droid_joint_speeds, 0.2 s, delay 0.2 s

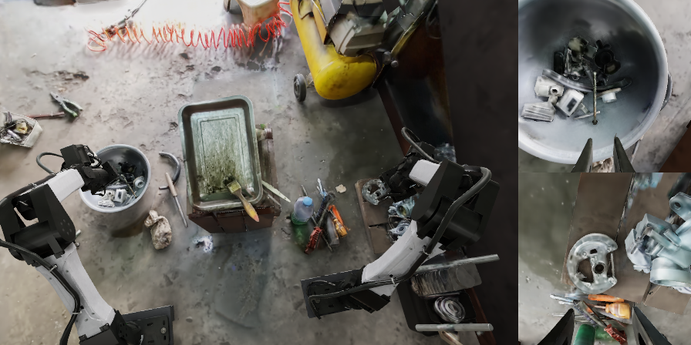R joints -40 126 64 -20 8 36, 278 -548 238, 3 -18 -98, -97 -24 1, 52. L joints 14 149 95 -18 6 -13, 503 400 190, 32 -2 -95, 41 -90 16, 18. Camera 109 -66 1156, 31 -6 -95, -18 -98 0

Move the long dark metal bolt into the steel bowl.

[0.00, 0.00, 0.00, 0.00, 0.00, 0.00, 0.44, 0.00, 0.03, 0.05, -0.06, 0.01, -0.01, 0.80]
